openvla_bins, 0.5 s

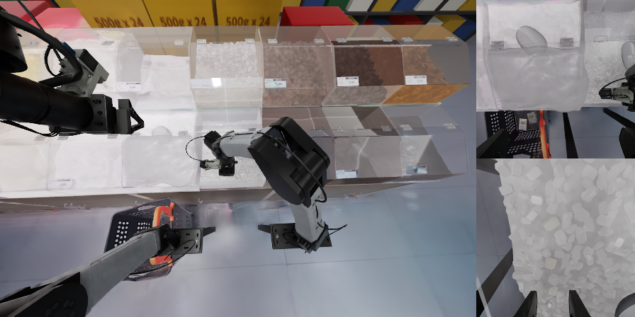R -54 60 648, -7 44 90, -1 -90 44, 29. L -283 -83 320, -2 -5 100, 100 -3 2, 92. Camera 570, 1 -43 -90

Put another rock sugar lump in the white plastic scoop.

128 145 156 119 136 123 83 128 128 128 128 128 128 255
